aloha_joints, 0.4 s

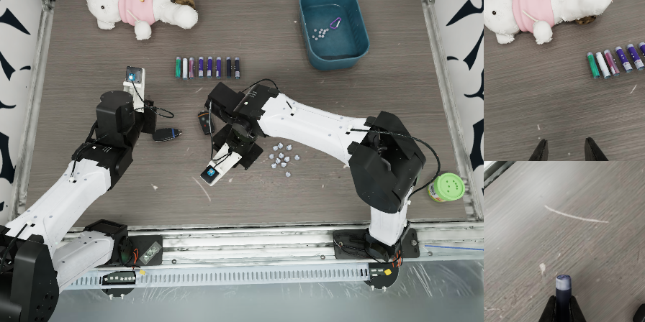R joints 53 113 85 -55 -19 -86, 195 43 61, -21 29 -93, 66 75 8, 11. L joints -16 68 30 3 -11 4, 343 244 117, 82 -3 -57, -15 -98 -15, 33. Camera -44 26 861, 29 -2 -96, -3 -100 1
[-0.276, 1.178, 0.524, 0.054, -0.184, 0.068, 0.36, 0.924, 1.980, 1.486, -0.965, -0.339, -1.498, 0.12]

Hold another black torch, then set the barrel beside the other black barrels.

[-0.276, 1.178, 0.524, 0.055, -0.184, 0.068, 0.36, 0.893, 1.877, 1.444, -0.905, -0.281, -0.822, 0.00]
